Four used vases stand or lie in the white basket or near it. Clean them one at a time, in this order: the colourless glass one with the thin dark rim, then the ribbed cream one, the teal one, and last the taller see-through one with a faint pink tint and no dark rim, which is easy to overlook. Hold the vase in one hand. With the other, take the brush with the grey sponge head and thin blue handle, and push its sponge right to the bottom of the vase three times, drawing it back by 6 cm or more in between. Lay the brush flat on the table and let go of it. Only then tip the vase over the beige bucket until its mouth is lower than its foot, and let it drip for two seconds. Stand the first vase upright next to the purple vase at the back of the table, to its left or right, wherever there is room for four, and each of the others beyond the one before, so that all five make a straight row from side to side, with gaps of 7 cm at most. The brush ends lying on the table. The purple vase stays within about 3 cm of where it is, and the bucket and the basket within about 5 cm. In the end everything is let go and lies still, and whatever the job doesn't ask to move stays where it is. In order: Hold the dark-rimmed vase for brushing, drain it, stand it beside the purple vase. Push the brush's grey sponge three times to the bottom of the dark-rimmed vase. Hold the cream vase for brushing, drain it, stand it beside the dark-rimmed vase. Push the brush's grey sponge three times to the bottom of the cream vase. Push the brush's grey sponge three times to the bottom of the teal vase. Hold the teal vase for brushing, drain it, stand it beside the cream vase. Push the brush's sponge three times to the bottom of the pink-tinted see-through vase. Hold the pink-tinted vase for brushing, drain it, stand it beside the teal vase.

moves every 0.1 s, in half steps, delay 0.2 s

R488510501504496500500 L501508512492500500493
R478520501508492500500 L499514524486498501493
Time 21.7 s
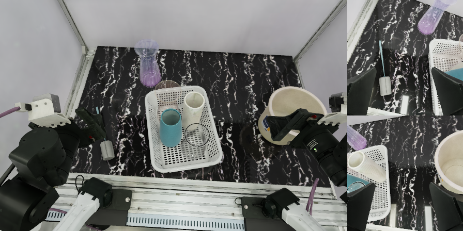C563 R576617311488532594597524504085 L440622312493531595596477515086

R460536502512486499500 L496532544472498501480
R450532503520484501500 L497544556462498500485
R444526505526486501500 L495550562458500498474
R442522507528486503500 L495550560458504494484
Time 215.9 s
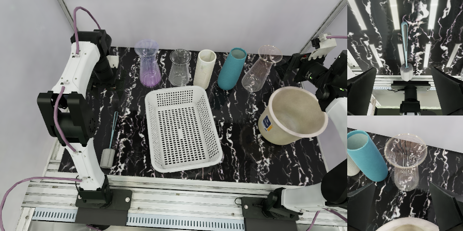C563 R606636376474529592596502526085 L439666355500600501600500494085

done
